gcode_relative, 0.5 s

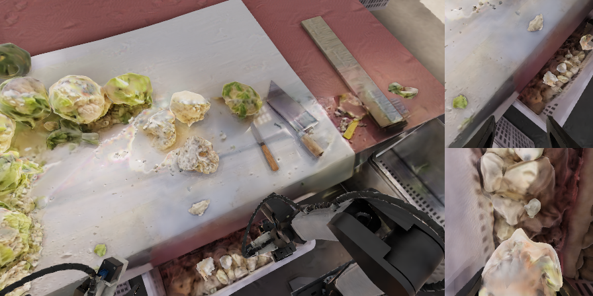R 171 -147 -89, -5 23 -97, 100 -2 -6, 66. L 231 223 128, 41 -49 -77, -77 -64 0, 57. Camera 160 26 746, 41 -19 -89, -41 -91 1

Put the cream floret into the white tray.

T1 G91 G1 X6.6 Y0.5 Z-30.3 A-0.1 B-0.4 C0.1 S60.8
T2 G91 G1 X0.0 Y0.0 Z0.0 A0.0 B0.0 C0.0 S57.4
